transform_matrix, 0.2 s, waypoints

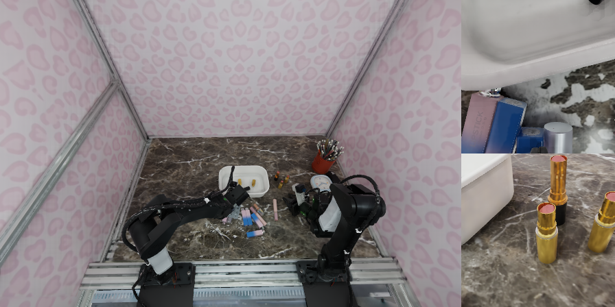R 317 -232 14, 76 48 -44, 50 -86 -8, 34. L 253 60 39, 40 -7 -91, -26 -97 -4, 1. Camera -113 63 883, 63 -1 -77, -2 -100 1
right matrix: 0.412 0.501 0.761 0.317 0.161 -0.862 0.481 -0.232 0.897 -0.076 -0.436 0.014; gripper: 0.034
left matrix: 0.880 -0.257 0.400 0.253 -0.250 -0.966 -0.070 0.060 0.405 -0.038 -0.914 0.039; gripper: 0.001

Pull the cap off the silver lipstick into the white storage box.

right matrix: 0.294 0.513 0.806 0.326 0.162 -0.858 0.487 -0.235 0.942 -0.013 -0.336 0.046
left matrix: 0.875 -0.273 0.400 0.257 -0.252 -0.962 -0.106 0.053 0.414 -0.008 -0.910 0.035; gripper: 0.002
